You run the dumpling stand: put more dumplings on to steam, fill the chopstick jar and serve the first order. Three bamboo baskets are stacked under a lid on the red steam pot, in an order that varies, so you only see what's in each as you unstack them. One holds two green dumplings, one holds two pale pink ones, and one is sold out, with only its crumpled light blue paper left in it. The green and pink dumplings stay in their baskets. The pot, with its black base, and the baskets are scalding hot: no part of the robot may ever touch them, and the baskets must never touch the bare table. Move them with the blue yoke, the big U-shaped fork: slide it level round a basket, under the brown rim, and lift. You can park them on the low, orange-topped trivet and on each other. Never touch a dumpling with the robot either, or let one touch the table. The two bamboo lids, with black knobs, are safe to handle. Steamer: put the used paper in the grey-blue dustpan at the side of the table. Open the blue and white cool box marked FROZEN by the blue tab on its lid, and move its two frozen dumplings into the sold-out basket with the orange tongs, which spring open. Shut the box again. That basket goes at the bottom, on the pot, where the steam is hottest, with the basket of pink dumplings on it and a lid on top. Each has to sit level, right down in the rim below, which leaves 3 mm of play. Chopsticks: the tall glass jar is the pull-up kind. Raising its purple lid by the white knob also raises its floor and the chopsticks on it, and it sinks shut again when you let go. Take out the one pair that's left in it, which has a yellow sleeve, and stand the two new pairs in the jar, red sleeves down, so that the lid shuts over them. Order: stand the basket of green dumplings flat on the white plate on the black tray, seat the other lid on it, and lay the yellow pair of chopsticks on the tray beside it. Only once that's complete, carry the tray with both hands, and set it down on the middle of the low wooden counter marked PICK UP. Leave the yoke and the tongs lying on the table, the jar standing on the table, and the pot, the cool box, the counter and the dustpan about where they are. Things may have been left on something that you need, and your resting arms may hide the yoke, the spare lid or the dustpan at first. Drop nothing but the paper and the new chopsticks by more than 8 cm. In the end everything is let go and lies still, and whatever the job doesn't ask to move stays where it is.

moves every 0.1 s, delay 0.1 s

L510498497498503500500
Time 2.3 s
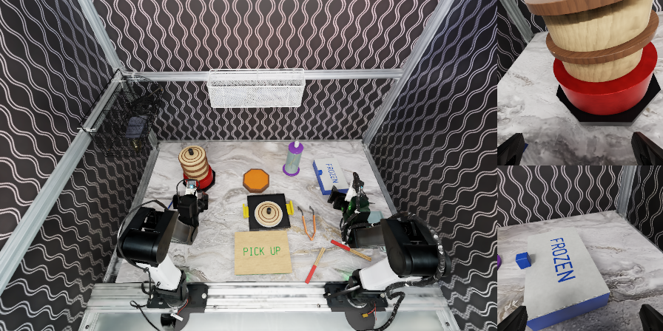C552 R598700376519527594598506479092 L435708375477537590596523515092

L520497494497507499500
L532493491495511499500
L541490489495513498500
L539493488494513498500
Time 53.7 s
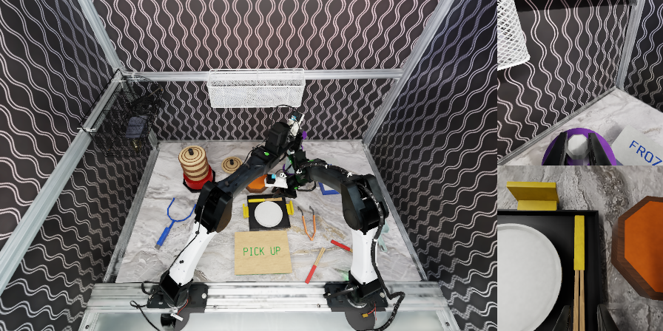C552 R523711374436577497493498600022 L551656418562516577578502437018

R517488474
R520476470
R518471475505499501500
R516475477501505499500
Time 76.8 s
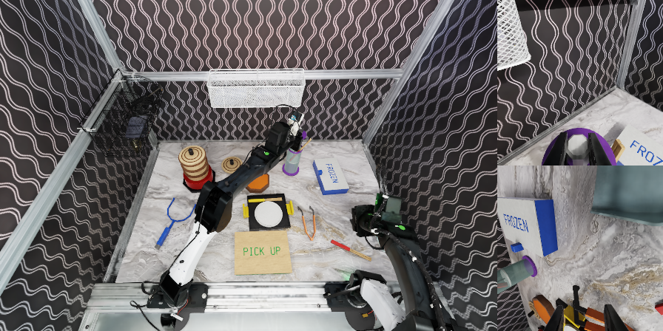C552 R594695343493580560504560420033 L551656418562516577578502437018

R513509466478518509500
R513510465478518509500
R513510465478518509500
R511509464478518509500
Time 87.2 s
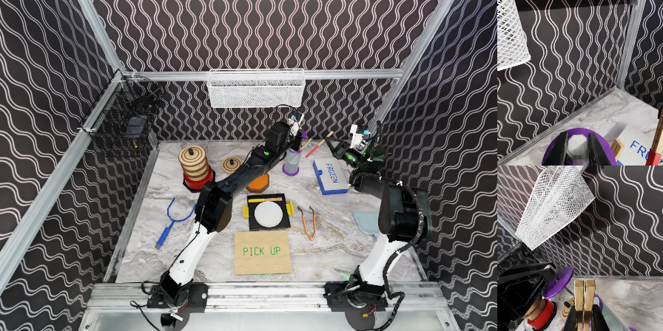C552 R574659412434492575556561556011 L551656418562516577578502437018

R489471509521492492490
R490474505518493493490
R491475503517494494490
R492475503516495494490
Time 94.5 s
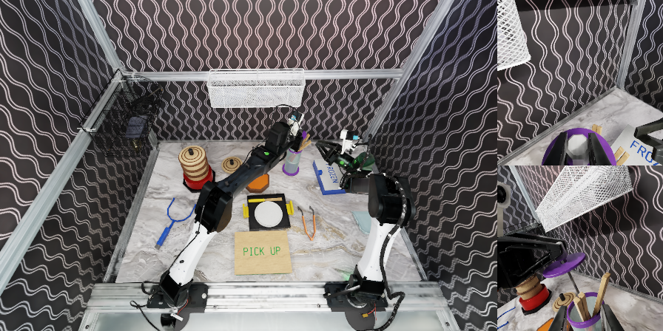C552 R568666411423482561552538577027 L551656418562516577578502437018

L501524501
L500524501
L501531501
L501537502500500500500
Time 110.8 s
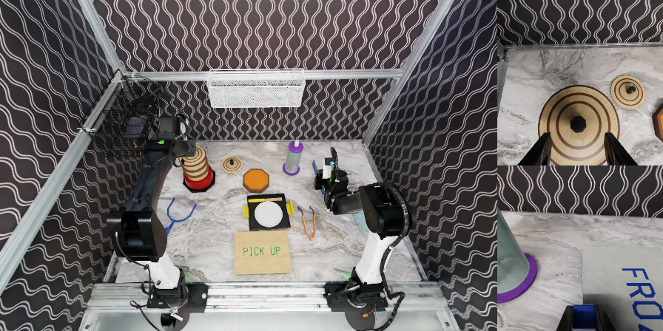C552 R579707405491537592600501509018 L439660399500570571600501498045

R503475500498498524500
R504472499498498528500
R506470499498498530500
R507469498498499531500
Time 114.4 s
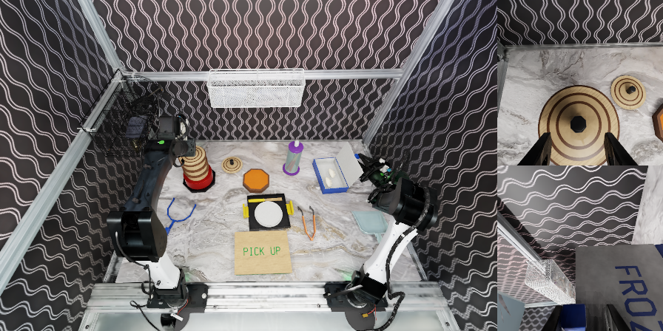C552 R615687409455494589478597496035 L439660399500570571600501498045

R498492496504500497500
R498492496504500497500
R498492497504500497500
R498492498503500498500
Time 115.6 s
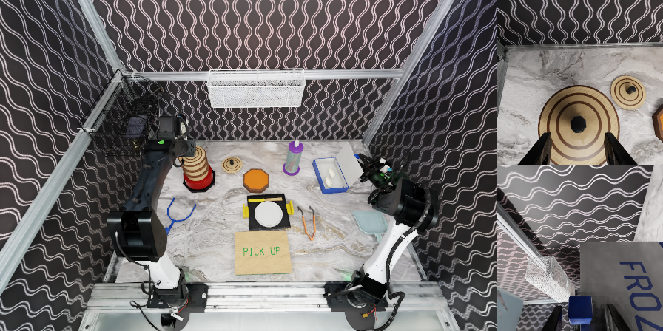C552 R615685408454492589480598498035 L439660399500570571600501498045

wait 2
R501494489502500498500
R502488477505499495500
R500494474502499490500
R502502477500499485500
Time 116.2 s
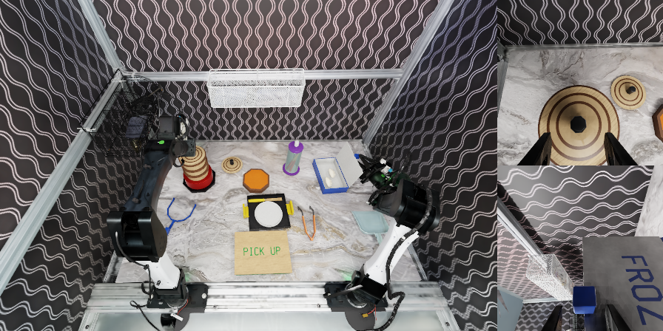C552 R614683405454493589482598499035 L439660399500570571600501498045

R501507483500499480500
R500512485499499477500
R500516485498500476500
R501516485498500475500
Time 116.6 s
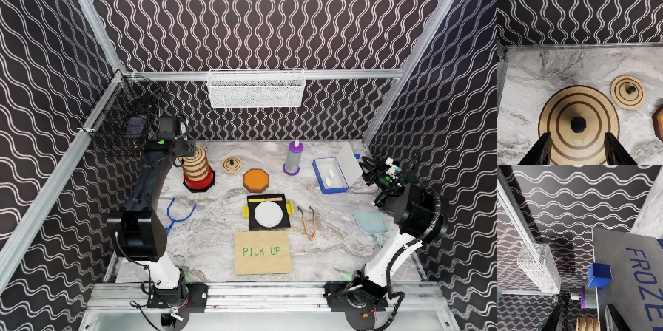C552 R615681399453498588502600503035 L439660399500570571600501498045

R502514484498500475500
R503513483499500476500
R505516473498500476500
R507519464496500476500
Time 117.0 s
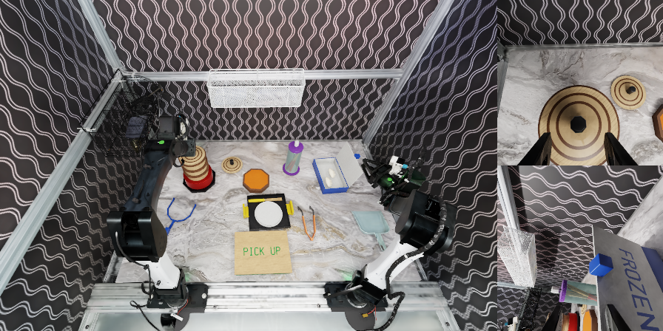C552 R616679395455508589528596506035 L439660399500570571600501498045

R501522459495500475500
R492522458495498475500
R479525460494497475500
R474527462494498476500
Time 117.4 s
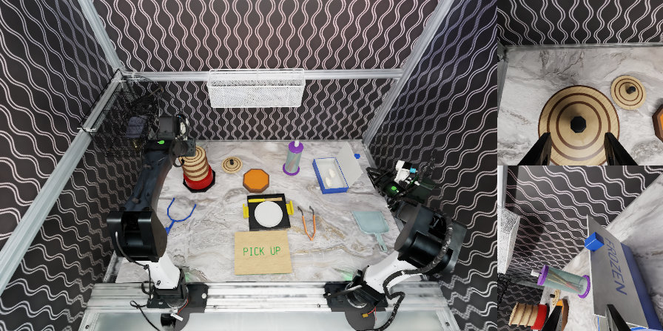C552 R616680383459519589553584507035 L439660399500570571600501498045

R481526474494500484500
R479525477494500485532
R474525479494500484532
R474523480494501486517
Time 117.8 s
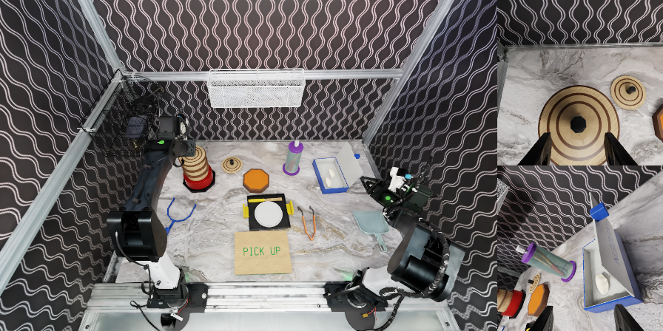C552 R609682374464528589570571506058 L439660399500570571600501498045

R472520480495501485500
R473521481495502485500
R471524480494502486500
R470524479494503486500
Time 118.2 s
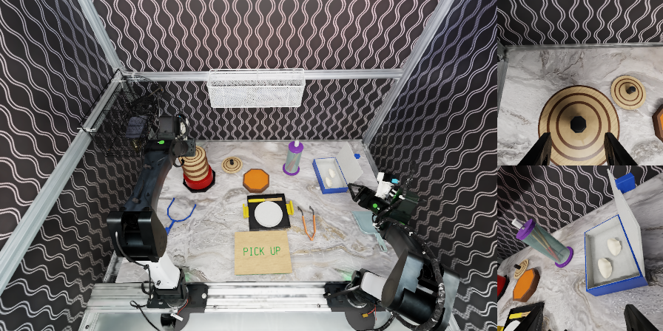C552 R598684367467533588581557509067 L439660399500570571600501498045

R471523480494504485500
R470524479493505485500
R472525479493505485500
R475527479493507485500
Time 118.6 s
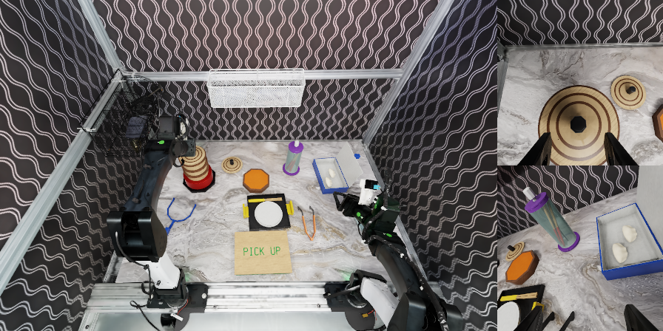C552 R584686360470537588589543513067 L439660399500570571600501498045

R477529479492508484500
R490526486492509488500
R493524485493511488500
R492523483494512487500
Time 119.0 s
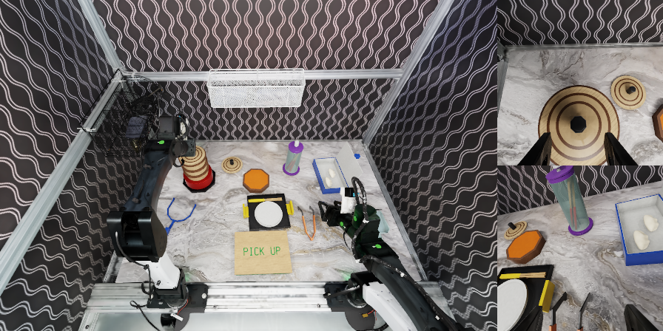C552 R572689354473541587595529515067 L439660399500570571600501498045

R481525478494509485500
R492521484495510488500
R501518488496513489500
R505517489497514489500
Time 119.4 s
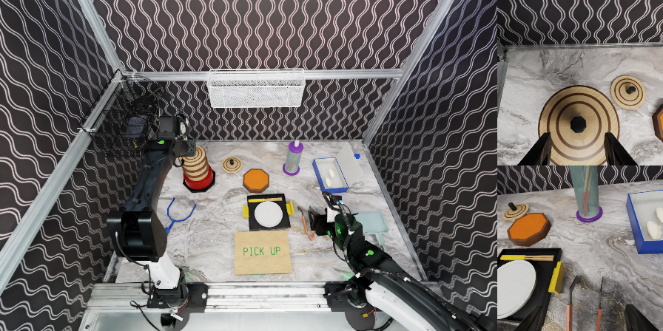C552 R562692347477545586597517517067 L439660399500570571600501498045

R499517487497511489500
R499513489498510491500
R503509493499511493500
R506505497500510495500
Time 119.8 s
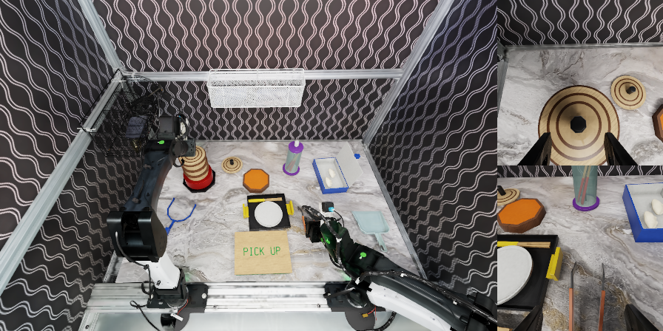C552 R558696342484549585599507514067 L439660399500570571600501498045

R507504500500509497500
R506504502501508498500
R503506501500507499500
R502508500500506499500
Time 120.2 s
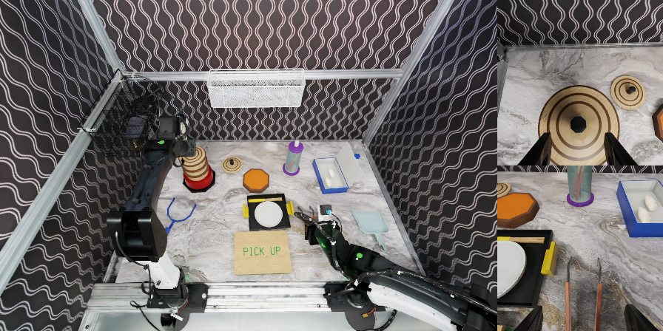C552 R559698341489550586599503511067 L439660399500570571600501498045

R501509500501506499500
R502508500501505499500
R503507501501505500500
R505506501501505500500
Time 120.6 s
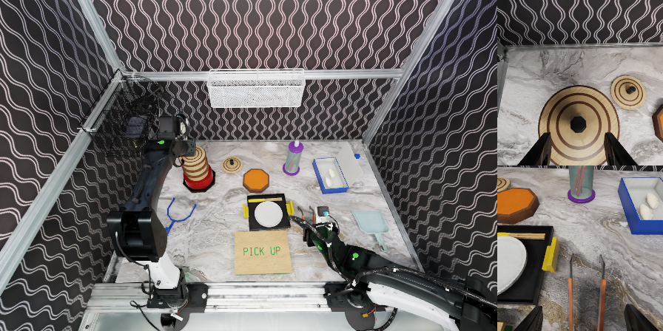C552 R557699340490551586599502511067 L439660399500570571600501498045

R505506502501505500500
R505506501501505500500
R505506501500505500500
R505506501500505500500
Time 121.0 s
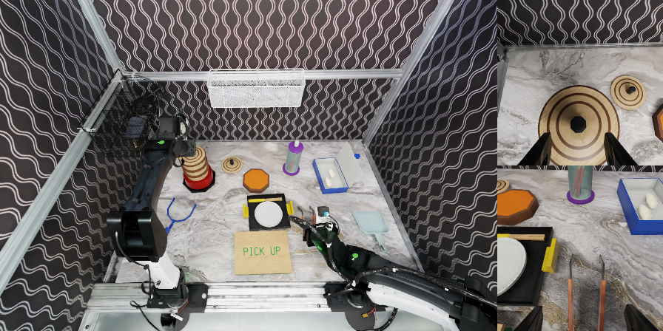C552 R558700340491550586600502510067 L439660399500570571600501498045

R504505501500504500500
R503503501
hold
hold
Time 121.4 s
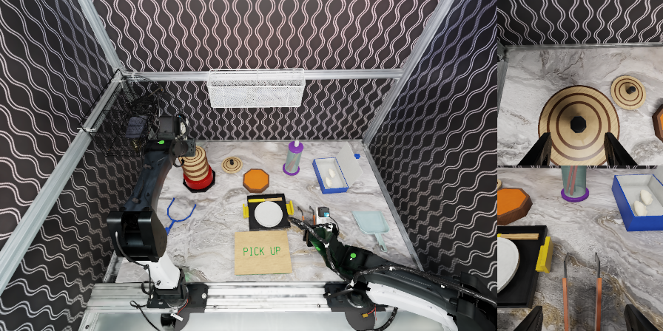C552 R559701340494550586600502506067 L439660399500570571600501498045

hold
hold
hold
R499507505
R499513511
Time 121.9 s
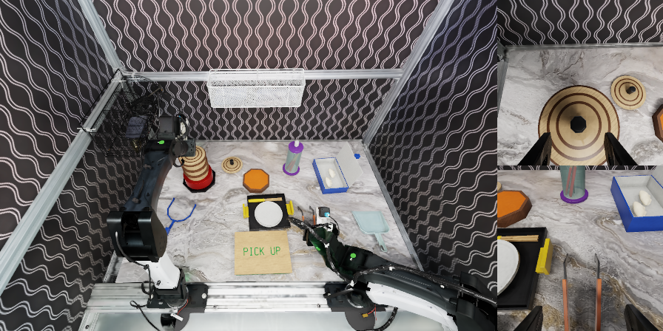C552 R559701341494550587600503506067 L439660399500570571600501498045

R498520515
R496519517
R491510515501496503500
R488506511502495504500
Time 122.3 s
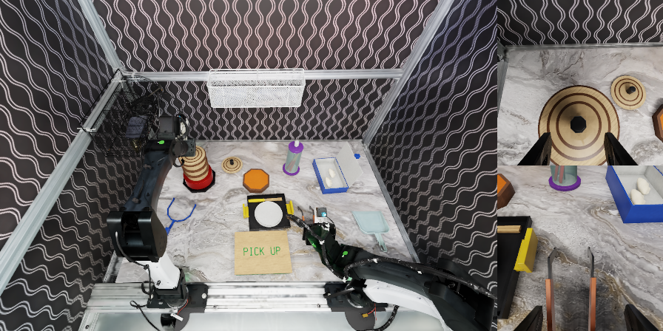C552 R561710344500553585600497502067 L439660399500570571600501498045

R488502508503495505500
R490506505502496503500
R493507504501497503500
R493504504501497503500
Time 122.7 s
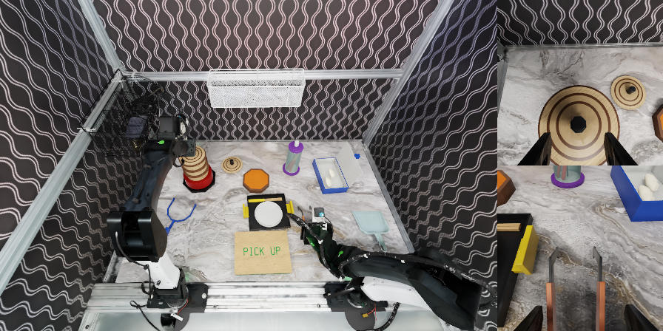C552 R560713345498552586600499503067 L439660399500570571600501498045

R494504503501497503500
R494504503501497502500
R495507502500497502500
R495505502500497502500
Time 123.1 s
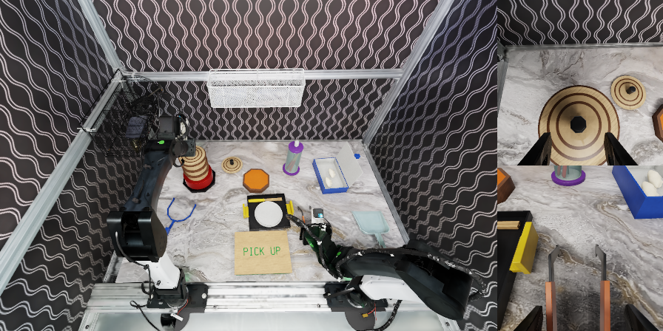C552 R559715346497551586600499504067 L439660399500570571600501498045

R495501502500497502500
R495499502500497502500
R495499502500497501500
R496500501500497501500
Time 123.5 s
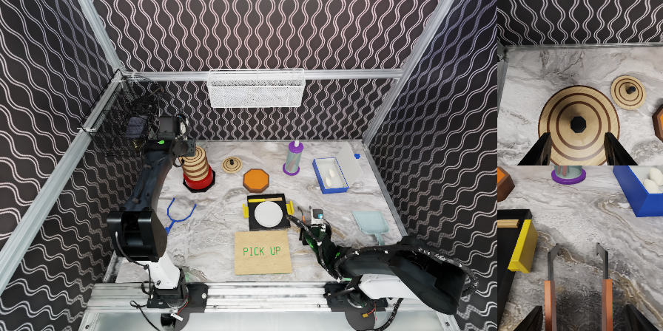C552 R559716346497550586600500504067 L439660399500570571600501498045

R496501501499497501500
R497501500
R497501500499498500477
R498501500500499500477
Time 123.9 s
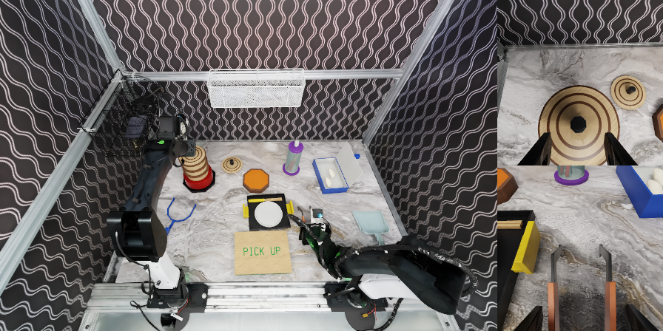C552 R558716346495550586600501505062 L439660399500570571600501498045

R499500500500499500487
hold
hold
hold
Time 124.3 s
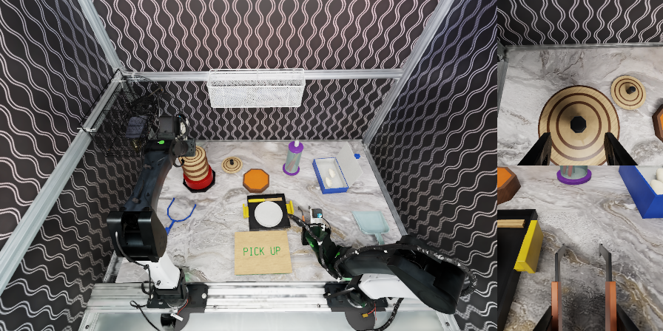C552 R558716346494551586600501506045 L439660399500570571600501498045

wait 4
R501491499499501499500
R502481498498501498500
R505464504497501499500
R507453510496501499500
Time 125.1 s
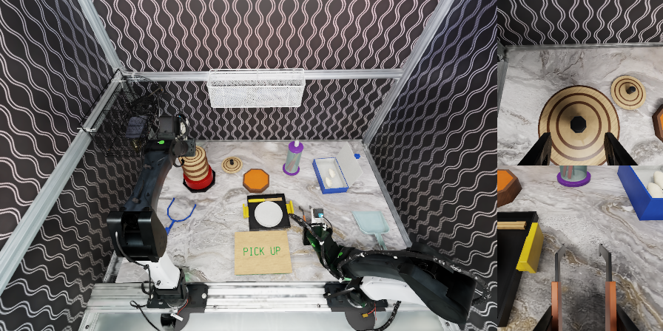C552 R558712346493550586600502507045 L439660399500570571600501498045

R518464516490501498500
R526481518483500495500
R531496518478499494500
R517502509481496495500
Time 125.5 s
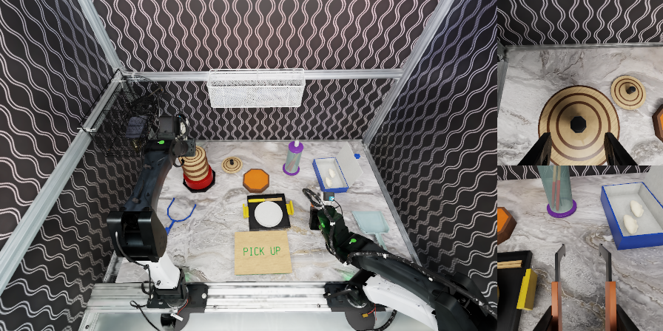C552 R566698354498554584600505499045 L439660399500570571600501498045

R513498511483494498500
R515494514483494499500
R524488522482497499500
R515488517487496500500
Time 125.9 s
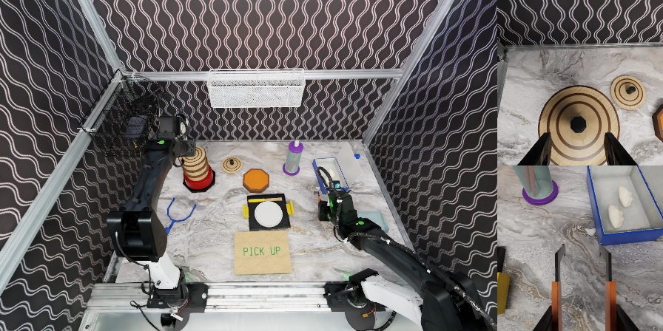C552 R574698359501568573600502498045 L439660399500570571600501498045

R512489516486495500500
R515491515484495500500
R523488522482498500500
R516488516487498501500
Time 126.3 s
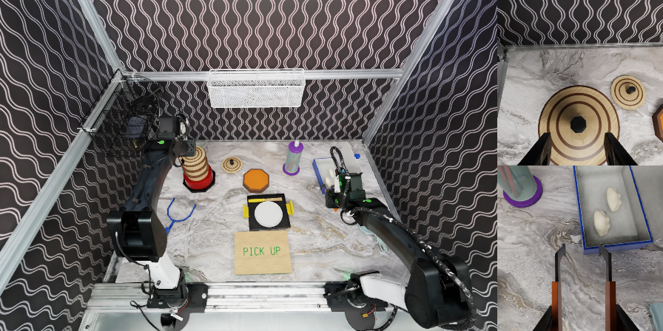C552 R582694367501578563600501497045 L439660399500570571600501498045

R511491513487497501500
R509495509486497501500
R512495512486498500500
R511494511488499500500
